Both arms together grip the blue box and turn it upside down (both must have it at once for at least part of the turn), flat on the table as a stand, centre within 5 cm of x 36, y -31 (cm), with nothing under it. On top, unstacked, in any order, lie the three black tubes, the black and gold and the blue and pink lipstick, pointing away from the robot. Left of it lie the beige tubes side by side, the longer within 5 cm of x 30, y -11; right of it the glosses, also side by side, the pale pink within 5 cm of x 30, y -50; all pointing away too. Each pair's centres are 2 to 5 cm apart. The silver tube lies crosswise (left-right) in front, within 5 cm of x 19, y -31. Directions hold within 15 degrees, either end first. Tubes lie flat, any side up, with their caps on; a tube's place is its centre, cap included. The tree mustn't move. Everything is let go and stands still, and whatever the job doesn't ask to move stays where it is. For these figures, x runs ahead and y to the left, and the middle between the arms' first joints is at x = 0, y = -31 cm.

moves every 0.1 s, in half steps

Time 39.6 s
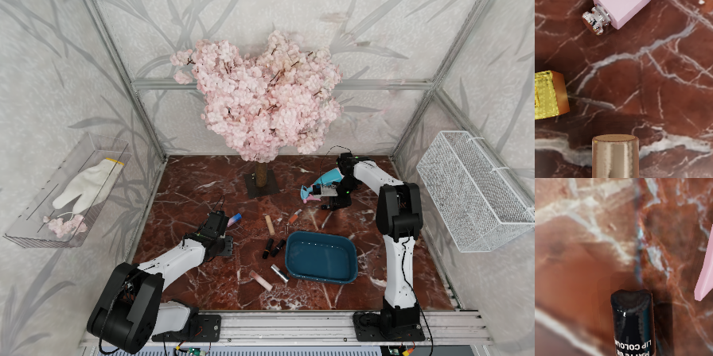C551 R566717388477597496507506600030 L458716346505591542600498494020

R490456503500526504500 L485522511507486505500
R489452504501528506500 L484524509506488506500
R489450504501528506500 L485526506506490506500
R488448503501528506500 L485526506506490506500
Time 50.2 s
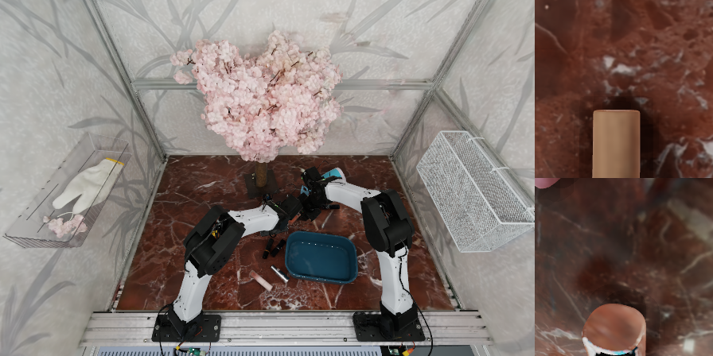C551 R529719377459591505565533431021 L501719367486590541597504525019

R497422506 L506418506
R499434505505500501500 L503440505
R499446503506500503500 L498466501
R499450503506500503500 L498476501
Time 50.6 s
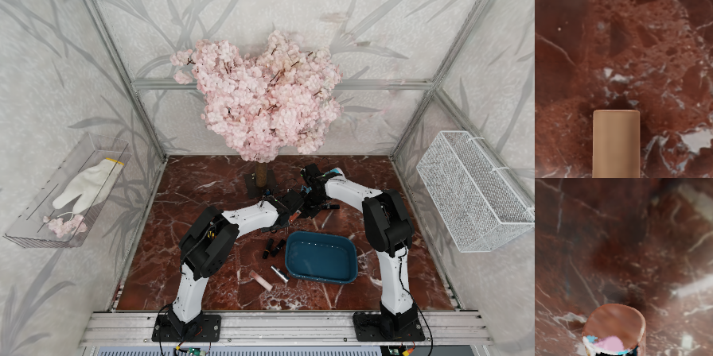C551 R529716377460592504565531431021 L501713368487590542597503525019

R497448506509500504500 L502476503
R498448508510500506500 L503476505
R497452511510500506500 L506478506
R497464511509500504500 L503484505
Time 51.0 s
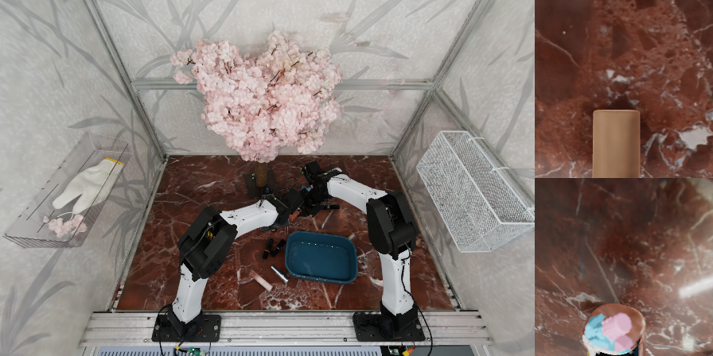C551 R529712377459591505565533432021 L501711368487590542597502525019

R498484508 L502492503
hold
R502508499
R502508499
R502508499
R502508499
R502508499
R502508499
R502508499
R502508499
R502508499
R500500472 L476502486500504500500
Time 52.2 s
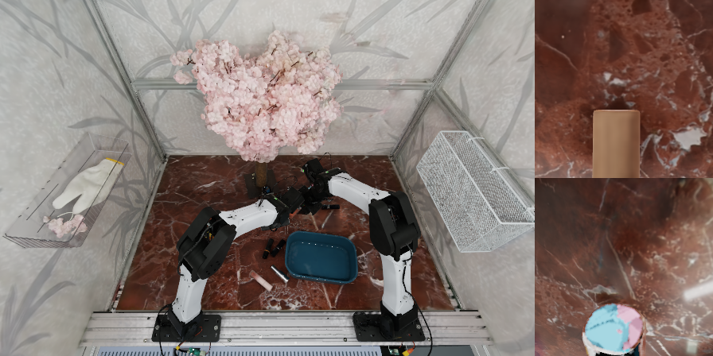C551 R528709378458591508565536433021 L502710368488589543597501525019

R501492446499498498500 L452500473498508501500
R502470429499490491500 L430500460497512499500
R497436432506484487500 L430496460498516497500
R520428456510478485500 L439498459500518496500
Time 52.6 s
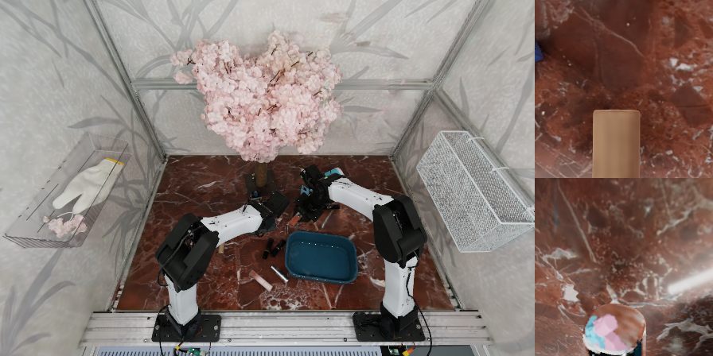C551 R528707368462592504569531435021 L489709362488590543598503522019

R550442463508474482500 L443504459500520496500
R580466474503472477500 L445506458498522497500
R595480479500470477500 L443506459498522497500
R599484483500468477500 L443504462500522496500
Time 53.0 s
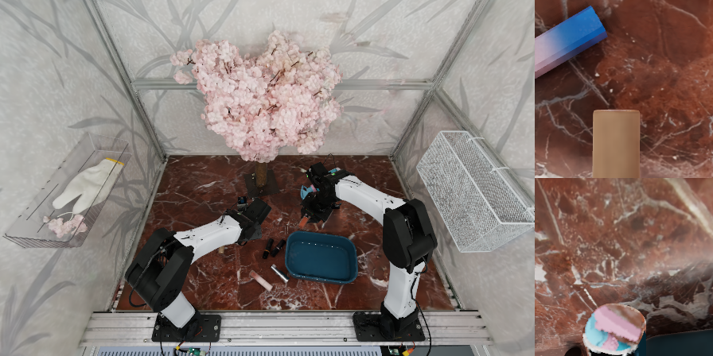C551 R537703365471596501579524444021 L477708355491590543599502514019

R597480483500464479500 L443506459500524496500
R595478479498462480500 L446520460501524497500
R594478478497460483500 L453532463501524497500
R595478479497460483500 L471554475501522497500
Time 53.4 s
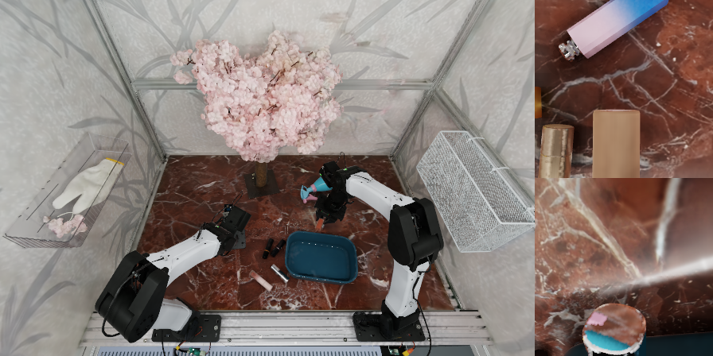C551 R552703363480598494588515455021 L466710348495590544600502507019

R593478480495460484500 L490566487501520497500
R592478479494458485500 L509564499502516496500
R592478479490458487500 L516558507503512494500
R594480478488456488500 L517540509503506494500
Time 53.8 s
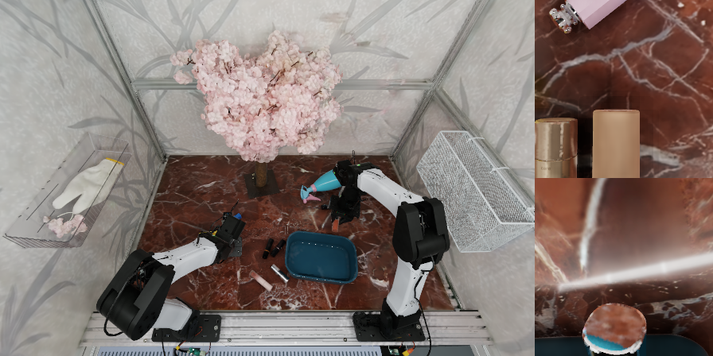C551 R566702362488599489595508470021 L464719346497590544600503501019

R594484475486456488500 L516524507503504494500
R582506473482456490500 L513512506501504495514
R572528472478456490500 L510512501500504496510
R544556476479462492500 L508514498498504497505
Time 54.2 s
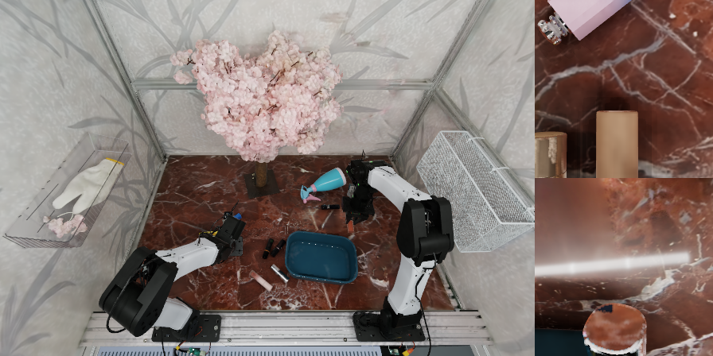C551 R577702361495599484599503484021 L465719348498589546600502501031

R526576480481466495500 L507516496
R512582481485476497500 L505490493
R508582486490486499500 L502462492
R505570493496492500500 L513436495488508500500
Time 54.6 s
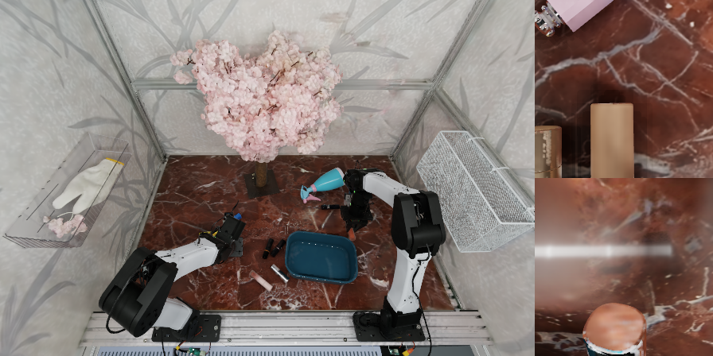C551 R579714359499597476600500496021 L465720347499589545600501500029

R504558495497494499500 L527418498482516501500
R502538496 L545432494473520505500
R503524494 L554458478465524507500
R503514489496496500514 L560488465458524511500
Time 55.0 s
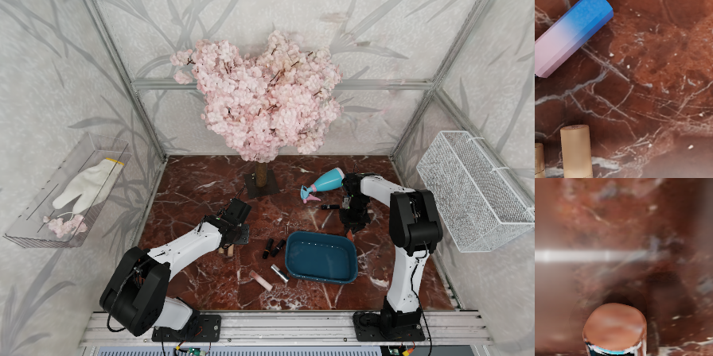C551 R580720360500597477600500497024 L473706351504592538600500491029

R503512489496496500510 L565498457456526512500
R502512487494496501505 L567494461458524511500
R503510485493496500500 L568488465461522509500
R503488485493498500500 L569488467462522511500
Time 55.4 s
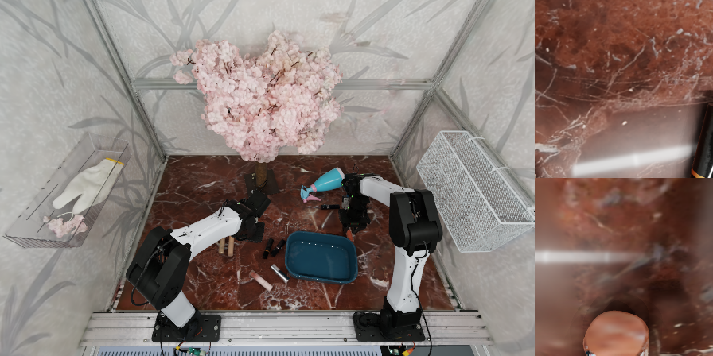C551 R580721360500597477600500498031 L486705349504598521598501479029

R502468487493498500500 L566488466462522511500
R501464490 L541492467469516511500
R502452496 L531492466471512510500
R502448499 L526490466474510511500
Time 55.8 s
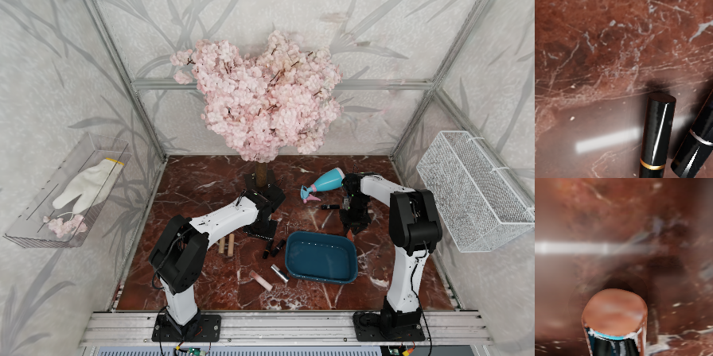C551 R580719358500597474600500499031 L494704348503599510596500471029

R500444500 L532490472476512510500
R500446500 L528492472477510509500
R500446500 L510496473482508508500
R500446500 L498496473485504506500
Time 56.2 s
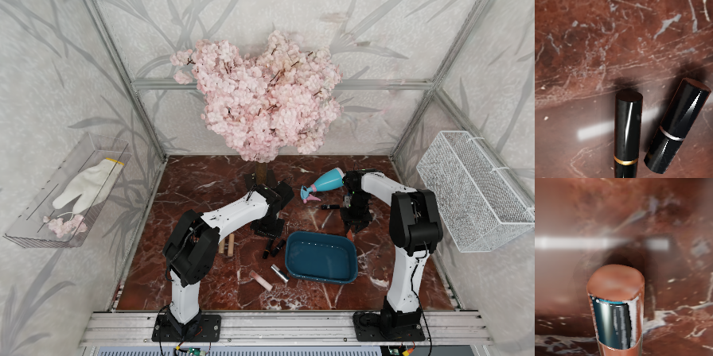C551 R580715358500596472600499499031 L500704348501600503594500467029

R501448502 L494496478490504506500
R501448502 L496496481491502505500
R501450502 L498496485493502504500
R501448502 L498496485495502503500
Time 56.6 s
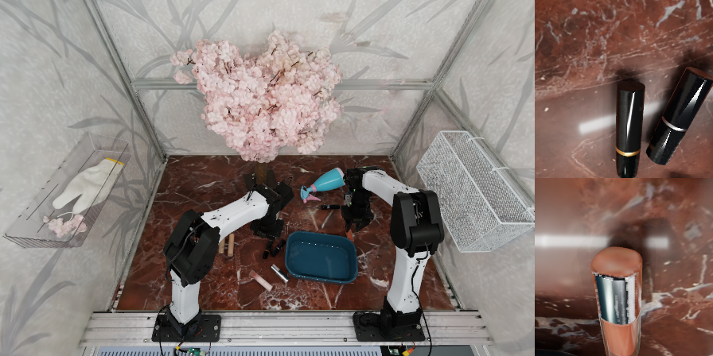C551 R580712358500596472600499499031 L499703347500600501594500467029

R499452503 L500496488
R501458502505502501500 L499498491
R500464500 L500498496
R501468502
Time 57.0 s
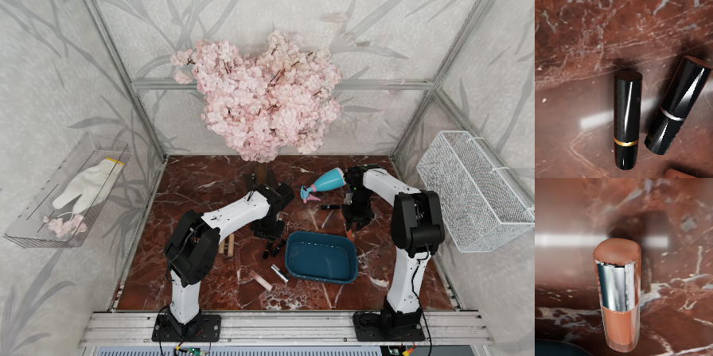C551 R580710358500596472600499499031 L499703345499600499594501466029

R501468502505500501500
R499468503507502500500
R499472503505502501500
R499482503
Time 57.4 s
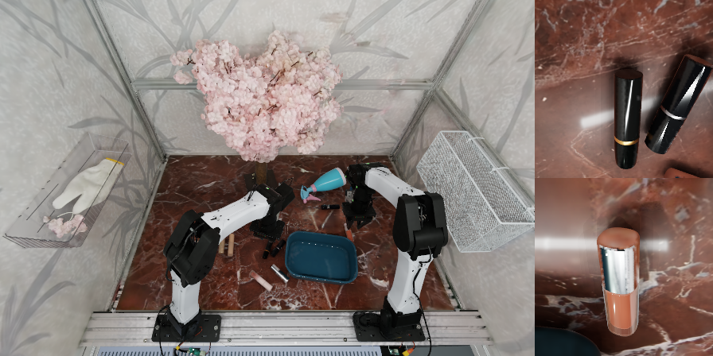C551 R580707358500597474600500499031 L499703345499600499594501466029

R501494502
hold
R502504499
R500504500
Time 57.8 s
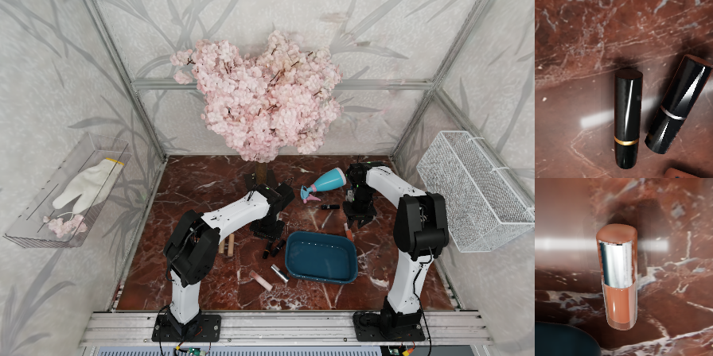C551 R580706358500597475600500499031 L499703345499600499594501466029

R500506500
R500506500
R500504500
R500504500
R500504500
R500504500
R500504500 L502526499
R500504500 L502550499
R500504500 L501572497
R500504500 L500580496
R500504500 L502568499
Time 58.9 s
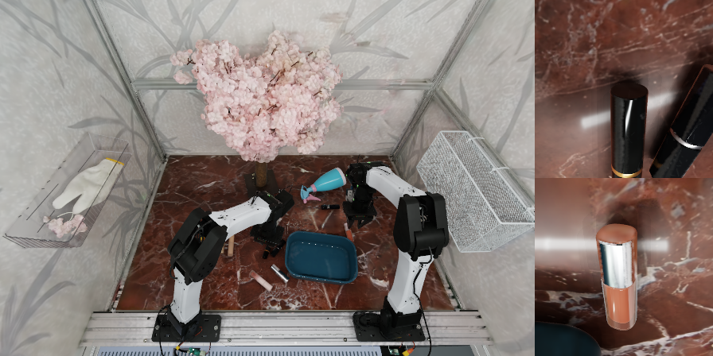C551 R580706358500597475600500499031 L498711344498600498594501465029

R500504500 L504554502
R500504500 L505540504
R500504500 L501532502
L499530498
